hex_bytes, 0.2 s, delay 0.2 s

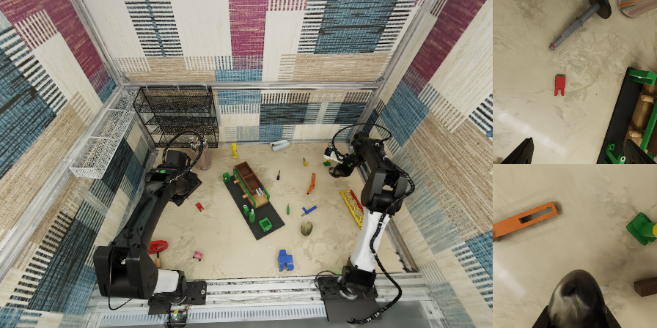R 436 815 602, -22 96 20, 62 -3 79, 38. L -227 701 428, 3 92 39, 68 -30 67, 75. Camera 889, 0 78 63, 100 0 0

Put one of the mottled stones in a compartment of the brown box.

8D17477E48007A78BEFED800800800800800800343
